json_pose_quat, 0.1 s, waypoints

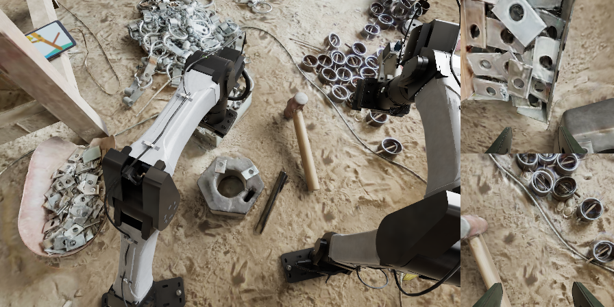R 330 -398 191, 42 -17 -89, -37 -93 0, 63. L 382 -15 102, 11 7 -99, -63 -77 -12, 45. Camera 45 4 682, 40 -8 -91, -19 -98 0
{"right": {"position": [0.330, -0.398, 0.191], "rotation": [0.046, 0.955, -0.184, 0.229], "gripper": 0.063}, "left": {"position": [0.382, -0.015, 0.102], "rotation": [0.050, -0.940, 0.335, -0.040], "gripper": 0.045}}

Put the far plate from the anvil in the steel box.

{"right": {"position": [0.330, -0.399, 0.191], "rotation": [0.047, 0.954, -0.188, 0.231], "gripper": 0.064}, "left": {"position": [0.348, -0.020, 0.119], "rotation": [0.030, -0.960, 0.274, -0.040], "gripper": 0.046}}
